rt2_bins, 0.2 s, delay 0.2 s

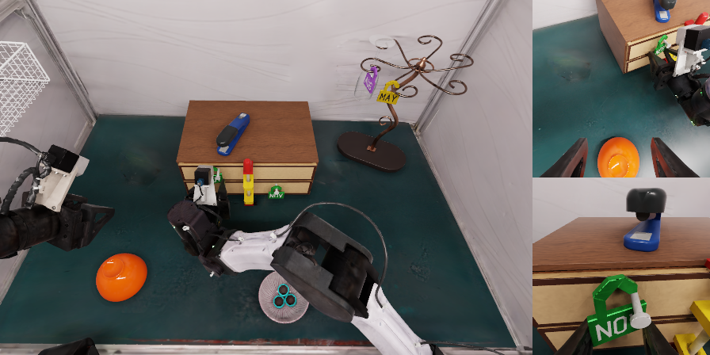R 408 110 101, 99 -6 -13, -6 -100 1, 42. L 249 294 237, 69 -28 -67, -38 -93 0, 56. Camera -20 -4 688, 61 -3 -79, 0 -100 3

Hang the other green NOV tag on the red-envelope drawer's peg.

0 128 127 127 128 128 128 149 128 128 128 128 128 128 98
